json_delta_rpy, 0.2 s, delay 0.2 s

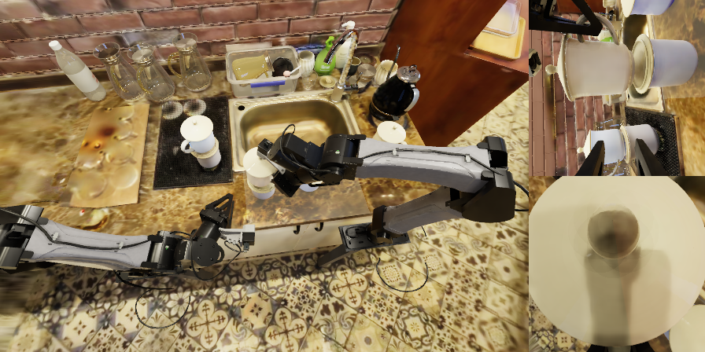R 161 -56 175, 34 35 -87, 71 -71 -1, 16. L 116 87 160, 83 -52 -21, -20 8 -98, 29. Camera -119 16 761, 45 -5 -89, -13 -99 -1

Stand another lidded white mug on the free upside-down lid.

{"right": {"position": {"x": -0.3, "y": -0.2, "z": 1.0}, "rotation": {"roll": 0.0, "pitch": -0.3, "yaw": 0.0}, "grip": 0.00}}
